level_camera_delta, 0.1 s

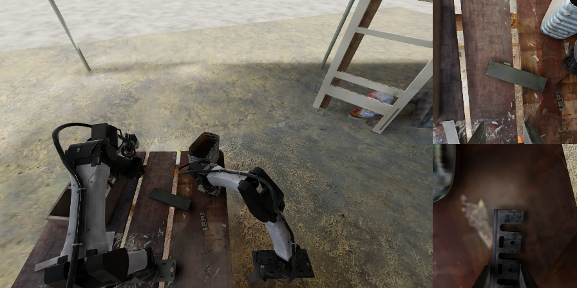R -19 834 417, 8 96 26, 95 1 -31, 25. L -282 557 349, 9 92 39, 100 -9 -3, 32. Camera 849, 1 75 66, 100 -1 0

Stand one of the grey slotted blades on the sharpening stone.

R493475505503500504490 L532530490488511484499
